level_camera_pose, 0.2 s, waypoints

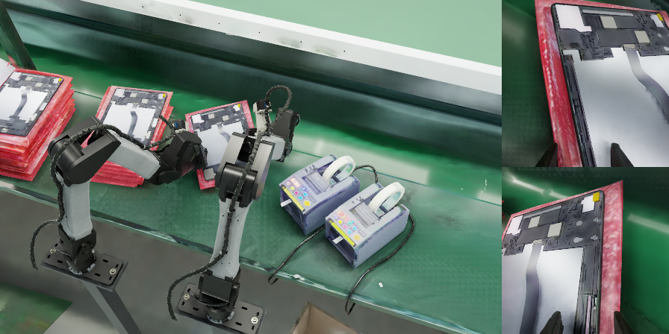R -18 1151 945, -46 57 68, 89 33 32, 40. L -171 1168 895, 25 61 75, 93 -36 -2, 41. Camera 1203, -1 81 59, 100 1 0
R495788486454557568589533532040 L457792474525561575593464498041

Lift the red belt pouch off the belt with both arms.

R488788485444551565583538541039 L462786475531555578590457494040
